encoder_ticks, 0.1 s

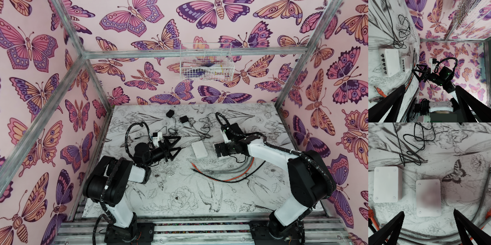R joints 25 96 59 -24 6 10, 365 -146 74, 47 12 -88, 25 -97 0, 92. L joints -14 98 26 70 46 -88, 341 97 164, 51 -86 -2, 2 -1 100, 92. Camera -116 68 886, 63 0 -77, -2 -100 -1
2337,3141,2722,1777,2113,2162,92,1886,3169,2349,2840,2566,1044,92

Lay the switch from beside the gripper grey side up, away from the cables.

2335,3159,2696,1844,2099,2138,93,1886,3169,2349,2840,2566,1044,93
